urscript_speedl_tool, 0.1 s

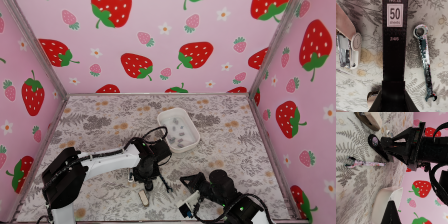R 57 755 286, -74 44 51, -36 -90 25, 0. L -92 832 323, -3 100 4, 97 2 25, 27. Camera 885, 0 77 64, 100 0 0

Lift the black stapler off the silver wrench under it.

speedl(in_tool([0.000, 0.000, 0.000, 0.00, 0.00, 0.00]), a=5) # right
rq_move(255) # right
speedl(in_tool([-0.010, -0.045, -0.101, 0.14, -0.08, 0.01]), a=5) # left
rq_move(235) # left
